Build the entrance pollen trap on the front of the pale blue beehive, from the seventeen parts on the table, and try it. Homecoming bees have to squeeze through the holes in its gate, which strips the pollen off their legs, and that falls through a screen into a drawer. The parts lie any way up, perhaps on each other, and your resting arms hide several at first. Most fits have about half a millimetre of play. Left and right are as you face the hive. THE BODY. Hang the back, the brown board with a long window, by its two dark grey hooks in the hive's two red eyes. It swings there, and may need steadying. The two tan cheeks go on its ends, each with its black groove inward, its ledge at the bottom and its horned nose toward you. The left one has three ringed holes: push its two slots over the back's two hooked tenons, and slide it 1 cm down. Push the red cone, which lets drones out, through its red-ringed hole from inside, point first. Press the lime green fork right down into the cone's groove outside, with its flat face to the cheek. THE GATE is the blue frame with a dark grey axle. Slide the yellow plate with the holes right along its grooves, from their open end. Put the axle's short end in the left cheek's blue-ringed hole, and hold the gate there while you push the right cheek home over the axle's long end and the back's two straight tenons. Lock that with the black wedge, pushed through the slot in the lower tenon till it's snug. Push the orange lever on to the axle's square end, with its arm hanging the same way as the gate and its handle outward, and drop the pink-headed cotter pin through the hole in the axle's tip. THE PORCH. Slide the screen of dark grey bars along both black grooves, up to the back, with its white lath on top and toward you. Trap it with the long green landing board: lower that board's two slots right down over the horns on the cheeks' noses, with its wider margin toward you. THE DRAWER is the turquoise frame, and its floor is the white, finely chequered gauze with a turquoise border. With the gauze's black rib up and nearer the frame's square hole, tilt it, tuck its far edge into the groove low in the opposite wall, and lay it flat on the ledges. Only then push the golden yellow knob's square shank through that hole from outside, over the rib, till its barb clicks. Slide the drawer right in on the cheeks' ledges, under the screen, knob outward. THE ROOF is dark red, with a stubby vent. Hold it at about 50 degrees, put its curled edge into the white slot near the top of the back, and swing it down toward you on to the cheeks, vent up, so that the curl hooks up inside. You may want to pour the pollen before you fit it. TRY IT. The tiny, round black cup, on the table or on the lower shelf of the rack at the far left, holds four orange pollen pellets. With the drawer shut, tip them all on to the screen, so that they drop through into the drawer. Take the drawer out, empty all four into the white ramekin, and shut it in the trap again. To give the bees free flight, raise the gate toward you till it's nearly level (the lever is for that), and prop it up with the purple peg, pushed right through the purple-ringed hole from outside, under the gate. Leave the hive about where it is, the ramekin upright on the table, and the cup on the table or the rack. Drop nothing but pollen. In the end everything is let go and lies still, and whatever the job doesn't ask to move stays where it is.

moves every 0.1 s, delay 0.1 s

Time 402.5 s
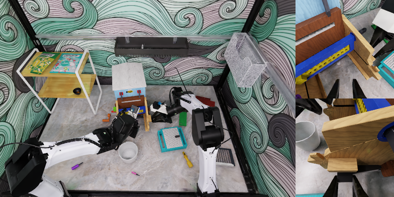C550 R507701377416553487485500599022 L486685367530552580590513458022

R499500504503499498490
R500501503502499498490
R501502503
R501502502
R501502500
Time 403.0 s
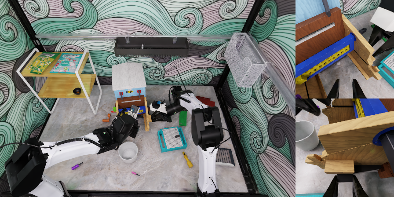C550 R506701378417554487484499599022 L486685367530552580590513458022

hold
hold
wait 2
R500499501
R499499502
R499499504501501499490
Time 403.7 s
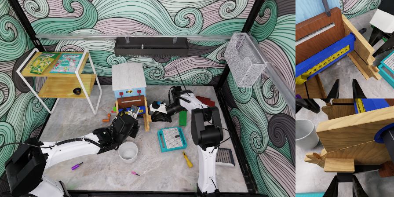C550 R507701378418555487484499599022 L486685367530552580590513458022

R498500505
R498500505
R498500506
R499499506
R499500505
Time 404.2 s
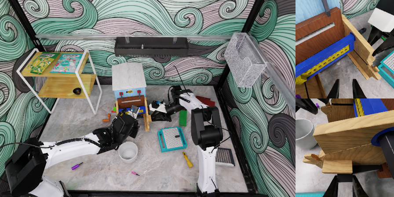C550 R506701379418556488484498599022 L486685367530552580590513458022

R499501504
R500501504
R500501503
R500500503
R500500502
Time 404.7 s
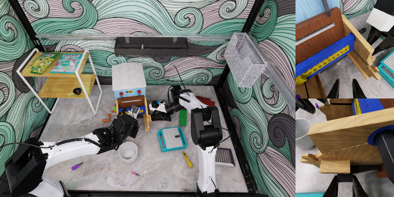C550 R506701380418556488484498599022 L486685367530552580590513458022

R500500502
R500500502
R500500502
R500500502
R500500502
hold
R500500502
R500500503
R500500504
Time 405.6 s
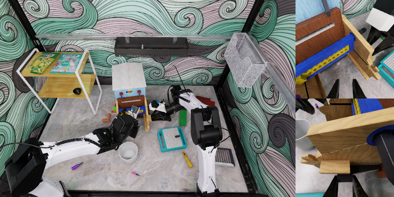C550 R506701380418556488485499599022 L486685367530552580590513458022

R500500505
R499500506
R498500508
R498501508
R498501508503500501490
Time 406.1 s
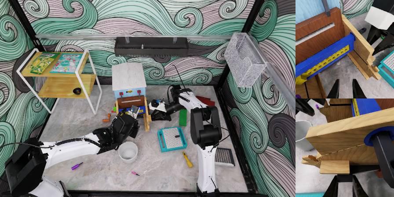C550 R506701380418556486485502599022 L486685367530552580590513458022

R498501508504500501490
R498501508504500501490
R498501508504500501490
R498501508504500501490
R498501508504500501490
R499500508504500501490
R500498502
R501497497
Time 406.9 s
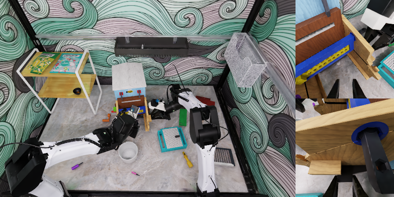C550 R505702382418556489485498599022 L486685367530552580590513458022

R501497496
R501497496
R500497496
R500497497
R500497497
R501497498
R500498498
R500498498
R500498499
R500498501
R500498502
R499498504
R498498505
R497499506
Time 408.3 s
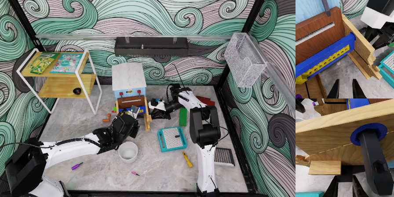C550 R506701382419558488485499599022 L486685367530552580590513458022

R496500507
R496500509502499502490
R496500512502499503490
R496500514502499503490
R496500511503499503490
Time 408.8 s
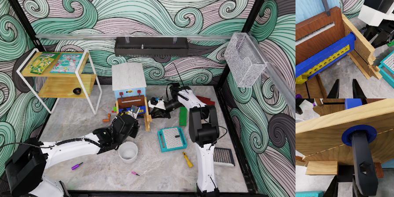C550 R506701384419558486485502599022 L486685367530552580590513458022

R495501512503500503490
R495501515504500503490
R495501515504500503490
R495501515504500503490
R495501516505500503490
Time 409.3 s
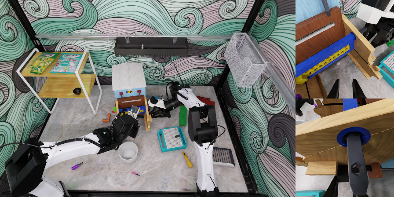C550 R506701384420558484484504599022 L486685367530552580590513458022

R495502516506501504490
R495502516506501504490
R495502516506501504490
R495502516506501504490
R495502516506501504490
R495502516507501503490
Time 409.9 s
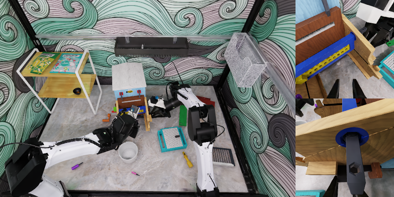C550 R506700384420558484484505598022 L486685367530552580590513458022

R495502515507501503490
R495502516507501503490
R495502516507501503490
R495502516507501503490
R495502516507501503490
R496502516507501503490
R495502516507501503490
R495502516507501503490
R496502516507501503490
R496502515507501503490
R496502515507501503490
R496502513508501504490
R496503512508501504490
R496503510508500504490
R497502509509500502490
R498502507509500501490
R499502506510500501490
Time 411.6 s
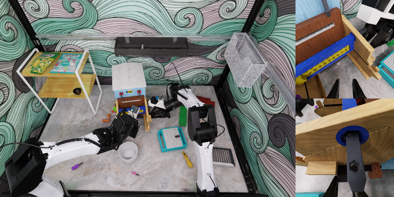C550 R505701384418555484484504599022 L486685367530552580590513458022

R499502505509500500490
R500501502508500500490
R501500497503500498490
R501499496
R501499497500500498490
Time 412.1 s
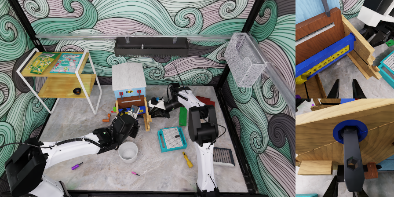C550 R505702385417554488484497599022 L486685367530552580590513458022

R501498498499500497490
R501499500500500498490
R500499501502500498490
R500499502501499498490
R500499503
R500499504499500498490
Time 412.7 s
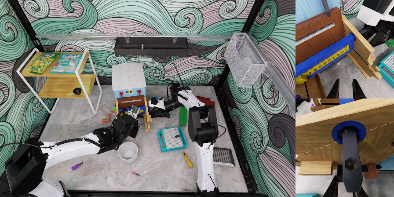C550 R505702385418555487484499599022 L486685367530552580590513458022

R500499504
R500499503
R500499503
R500499503
R500499503
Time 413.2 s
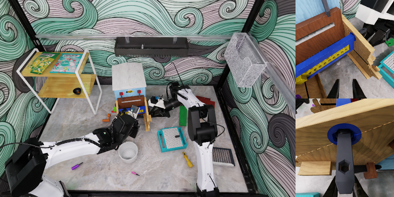C550 R505701386418556486484501599022 L486685367530552580590513458022

R500500503
R500500503
R499500503
R500500503
R500500503
R500500503
R499500503
R499500503
R499500503
R499500504
R499500506
R499499507
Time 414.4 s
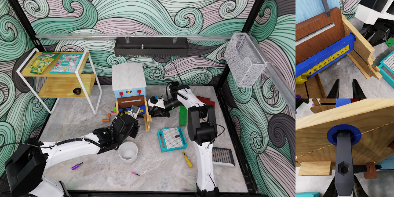C550 R505701386419556486484502599022 L486685367530552580590513458022

R499500508
R498500508
R498500508503500501490
R498500508503500501490
R499500508503500501490
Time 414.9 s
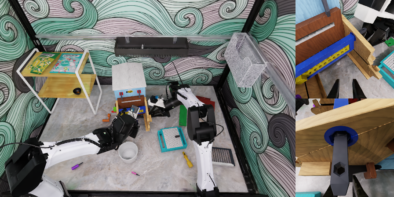C550 R505701386419556484483504599022 L486685367530552580590513458022

R498500508504500501490
R498500508504500501490
R498501508504500501490
R498500508505500501490
R498501508505500501490
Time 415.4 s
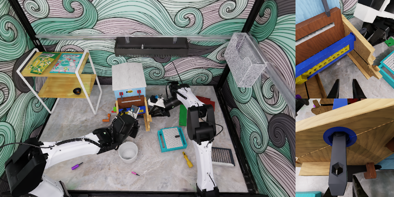C550 R505701386419556484483504599022 L486685367530552580590513458022

R498501508505500501490
R499501508505500501490
R499501508505500501490
R499501508505500501490
R498501508505500501490
R498501508505500501490
R498500506505500501490
R499500504505500501490
R499501503504501501490
R500501501504501501490
R500500499504501501490
R501500498504501500490
R501500498503501499490
R501499498
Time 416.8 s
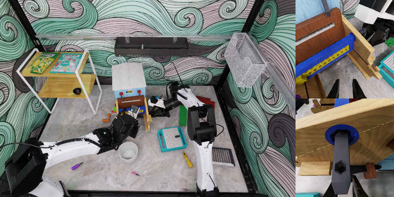C550 R505701386418556485484502599022 L486685367530552580590513458022

R501499498
R501499498
R501499498
R501499497
R501499497
R501499498
R501499498
R501499498
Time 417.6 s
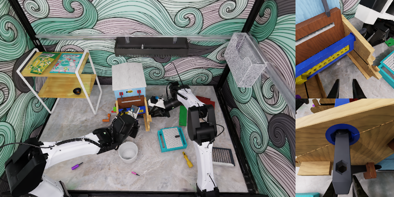C550 R505701386418555486484501599022 L486685367530551580590513458022

R501499498
R501499497
R501499498
R501499497501500499514
R501499497501500499513
R501499497502500499512
R502499490497500498500
R502499490496500498500
R502499491496500498500
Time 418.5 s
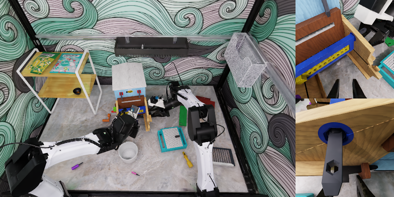C550 R505702388418556489484496599034 L486685367530551580590513458022

R502499491496500498500
R502499491496500499500
R501500493496500499500
R500501495496500499500
R500501497
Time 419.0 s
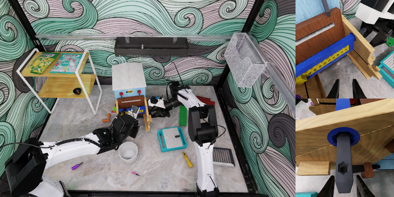C550 R505701386418557488484498599034 L486685367530551580590513458022

hold
hold
hold
hold
R499500502
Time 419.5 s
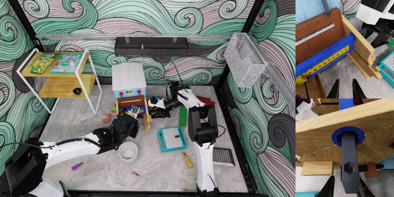C550 R505701385419557487484500599034 L486685367530551580590513458022

hold
R500502501
R500502501
R500503500
R503501501
R507499501
R515492503
R523488504
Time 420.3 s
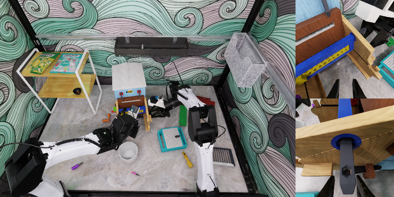C550 R505699386419557487484499599034 L486685367530551580590513458022

R527487503
R528492501
R518501496496499500500
R509507495496498500500
R504510494496498500500
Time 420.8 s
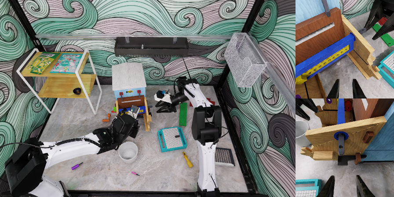C550 R513692388419557490485497599034 L486685367530551580590513458022

R503511497497499500500
R503510498
R503510499
R502509498
R501507498
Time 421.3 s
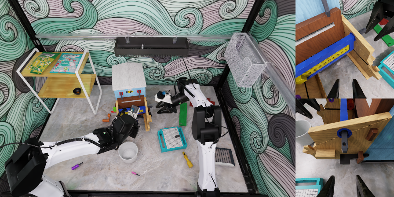C550 R513694387419557488484498599034 L486685367530551580590513458022

R500503498
R500502498
hold
hold
hold
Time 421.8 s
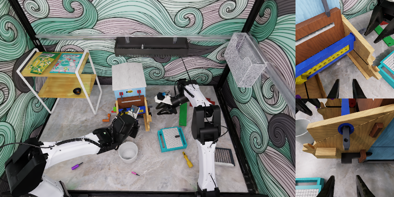C550 R514695387419557487483500599034 L486685367530551580590513458022

hold
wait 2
L494499496499500500516
L488497492498499500516
L478495484495497501510
L469493476493496501500
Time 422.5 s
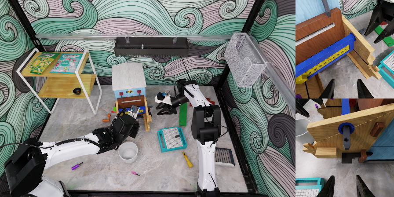C550 R514695387419557487483500599034 L485684366530552580590513458037

L462495471491495501500
L458500468489494501500
L456507466488493503500
L455511466487493504500
L463514473489494504500
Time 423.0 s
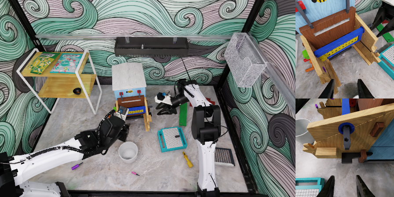C550 R514695387419557487483500599034 L472678356527557578592508462038

L461515474488492503500
L458518473486490502500
L463516478488491502500
L469517488486488499500
L475521497484486497500
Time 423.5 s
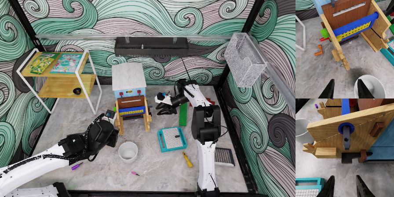C550 R514695387419557487483500599034 L462678350521564574595504470038

L477523504481482495500
L481518507482481492500
L484513508483480490500
L484513507483479490500
L483515506482479490500
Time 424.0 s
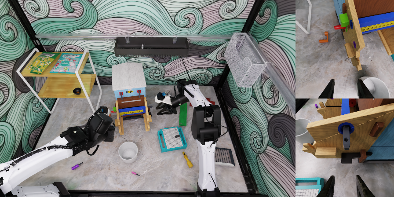C550 R514695387419557487483499599034 L455684355511576565599491493038

L483516506482478490500
L482516504483478490500
L482515503483478490500
L482514502483478490500
L481514501483477491500
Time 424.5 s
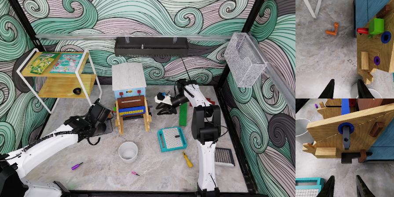C550 R514695387419557487483499599034 L449688361506584553595480522038

L481515500483477491500
L481515499483477491500
L481515498483477491500
L481514497483477491500
L481514496483476491500
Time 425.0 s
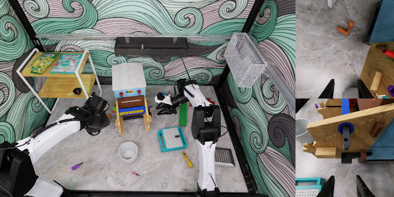C550 R514695387419557487483499599034 L443692366503591541582474550038

L481514495482476491500
L481514494482476491500
L481514493482476491500
L482514493482476492500
L483514493482475492500
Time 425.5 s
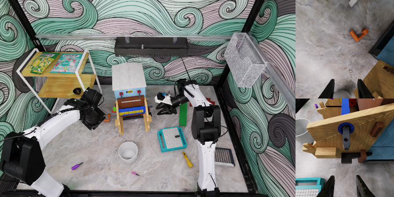C550 R514695387419557487483499599034 L437696370504596529561474575038

L488517502483475491500
L493519510483475490500
L498523518484476490500
L500524520485476490500
L500519509487482492500
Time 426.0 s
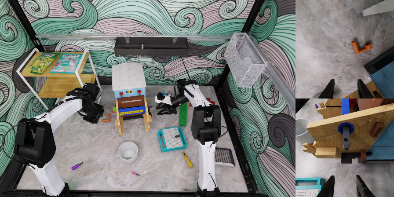C550 R514695387419557487483499599034 L435702381508598520534479591038

L499517504487483493500
L498516502488485493500
L498514500489487495500
L496516498489488495500
L497515496489490496500
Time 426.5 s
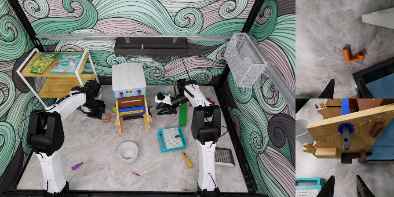C550 R514695387419557487483499599034 L435708388512598516518482597038

L497512496490491496500
L496512494490492497500
L496511492490493497500
L496511492490493497500
L496511491490493497500
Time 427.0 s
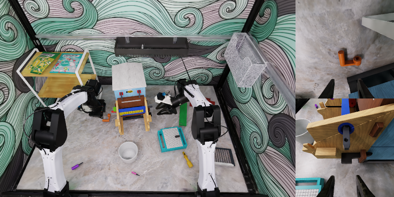C550 R514695387419557487483499599034 L435710392515598515511483598038

L496512490490493498500
L496512490490493498500
L496510490490495498500
L496508488491496498500
L496507486491497499500
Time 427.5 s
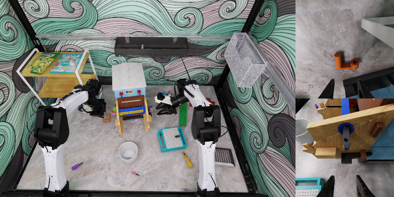C550 R514695387419557487483499599034 L435712395516598515506484599038

L496506484491497499500
L497506484491497499500
L497506484491497499500
L497506485492498499500
L497505488493499500500
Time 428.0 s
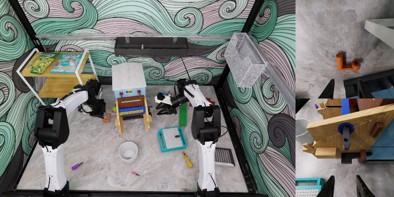C550 R514695387419557487483499599034 L434713393516598511504488599038

L498503492496499500500
L500501495
hold
hold
hold
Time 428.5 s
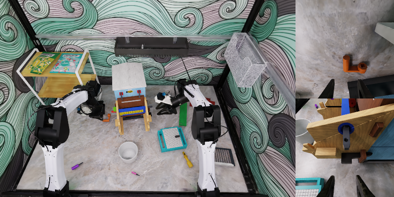C550 R514695387419557487483499599034 L434714391516598507503492600038

L501506501
L502512501
L503518502
L503522503
L504520503
L503514503
L503509503
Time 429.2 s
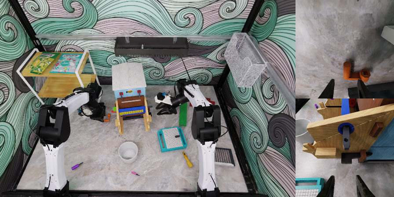C550 R514695387419557487483499599034 L434719391516598507502493600038

L503509503
L504512502
L504514501
L504516501
L504514501
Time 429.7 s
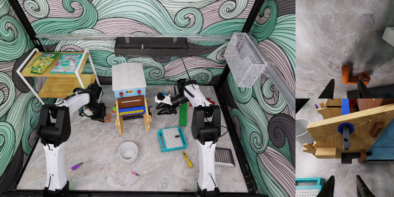C550 R514695387419557487483499599034 L434721392516598507502492600038

L504512501
L504511501
L504509501
L504508500
L504507500
